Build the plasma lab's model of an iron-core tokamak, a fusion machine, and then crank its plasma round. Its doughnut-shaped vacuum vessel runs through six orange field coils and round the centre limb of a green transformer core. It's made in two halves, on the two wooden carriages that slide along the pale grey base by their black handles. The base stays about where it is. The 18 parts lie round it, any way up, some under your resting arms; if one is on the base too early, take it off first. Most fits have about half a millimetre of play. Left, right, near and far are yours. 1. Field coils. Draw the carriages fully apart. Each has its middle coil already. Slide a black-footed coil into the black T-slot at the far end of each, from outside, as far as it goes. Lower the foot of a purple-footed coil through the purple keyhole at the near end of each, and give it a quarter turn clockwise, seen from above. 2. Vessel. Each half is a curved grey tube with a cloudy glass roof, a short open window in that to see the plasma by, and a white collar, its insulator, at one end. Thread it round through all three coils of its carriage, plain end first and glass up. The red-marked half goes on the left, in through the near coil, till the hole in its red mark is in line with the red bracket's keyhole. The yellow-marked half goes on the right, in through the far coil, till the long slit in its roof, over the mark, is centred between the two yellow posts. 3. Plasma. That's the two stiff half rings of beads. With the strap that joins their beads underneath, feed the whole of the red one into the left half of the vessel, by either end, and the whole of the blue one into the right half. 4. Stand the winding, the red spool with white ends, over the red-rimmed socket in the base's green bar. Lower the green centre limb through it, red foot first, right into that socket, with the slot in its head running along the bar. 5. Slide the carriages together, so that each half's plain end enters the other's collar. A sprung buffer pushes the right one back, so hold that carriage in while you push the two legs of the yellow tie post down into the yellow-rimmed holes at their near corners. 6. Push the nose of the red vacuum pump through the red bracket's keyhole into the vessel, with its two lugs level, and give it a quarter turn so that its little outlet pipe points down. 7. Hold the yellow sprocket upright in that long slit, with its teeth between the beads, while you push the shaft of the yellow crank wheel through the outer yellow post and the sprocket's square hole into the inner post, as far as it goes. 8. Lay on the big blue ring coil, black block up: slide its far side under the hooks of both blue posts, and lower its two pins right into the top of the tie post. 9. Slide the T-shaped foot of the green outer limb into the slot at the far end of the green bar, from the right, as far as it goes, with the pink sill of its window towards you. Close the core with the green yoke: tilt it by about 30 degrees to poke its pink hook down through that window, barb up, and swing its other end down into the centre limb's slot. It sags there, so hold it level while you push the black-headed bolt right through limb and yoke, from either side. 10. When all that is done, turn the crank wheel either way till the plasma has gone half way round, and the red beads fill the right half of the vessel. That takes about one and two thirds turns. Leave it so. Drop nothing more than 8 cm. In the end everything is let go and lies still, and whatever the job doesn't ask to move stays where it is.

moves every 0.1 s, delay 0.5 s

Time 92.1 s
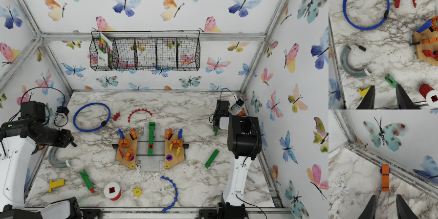C551 R606709408573547550556502417032 L401666344506591541599500484033

R502507507498496502500
R503509506498497501500
R501508505498497501500
R500507506498497501500
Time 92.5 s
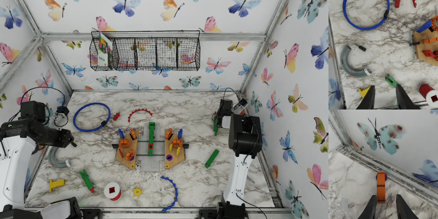C551 R610710410574547548554502416032 L401666344506591541599500484033

R500505507499496501500
R500503506500497502500
R499503504499497502500
R497503504499497502500
